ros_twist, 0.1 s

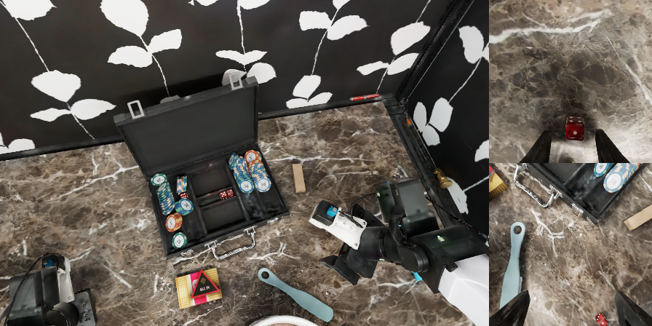R 351 -216 113, 33 41 -85, 77 -64 -1, 86. L 345 313 17, 36 7 -93, 13 -99 -2, 45. Camera 211 -9 766, 47 -9 -88, -19 -98 0

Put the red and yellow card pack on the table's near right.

right_twist: {linear: {x: 0.028, y: 0.145, z: 0.004}, angular: {x: -0.06, y: 0.04, z: 0.43}}
right_gripper: {position: 0.086}
left_twist: {linear: {x: -0.014, y: 0.010, z: 0.104}, angular: {x: -0.01, y: 0.02, z: 0.07}}
left_gripper: {position: 0.045}
